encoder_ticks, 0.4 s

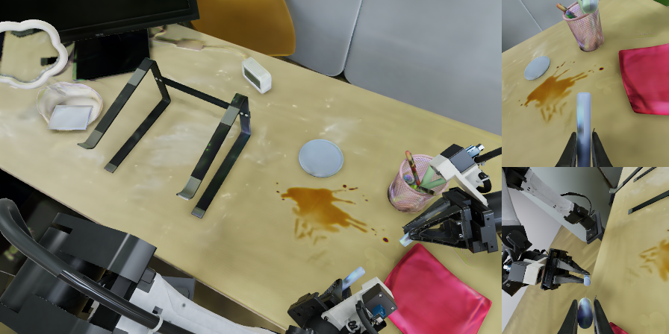R joints 47 79 29 28 -54 28, 121 -63 171, -24 95 -22, 72 2 -70, 13. L joints -107 101 57 -29 -57 -48, 41 38 99, 76 -39 -51, -60 -73 -33, 13. Camera -75 148 695, 48 8 -87, 9 -100 -4
2587,2947,2374,2370,1430,2362,13,835,3198,2693,1719,1401,1506,13

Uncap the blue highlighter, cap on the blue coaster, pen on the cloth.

2563,3021,2509,2218,1445,2268,0,854,3238,2768,1718,1455,1532,0
